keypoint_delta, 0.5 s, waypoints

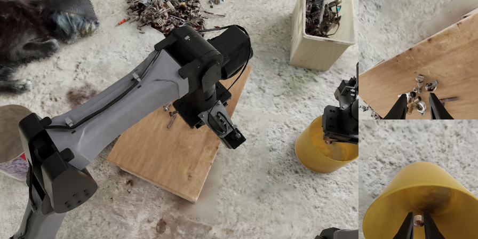R 371 626 273, 1 100 7, 97 1 -25, 16. L 52 544 290, 15 98 12, -79 19 -58, 32. Camera 723, -1 89 46, 100 1 0

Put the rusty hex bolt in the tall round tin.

R502499495508500503499500504 L502514502493499495487505490
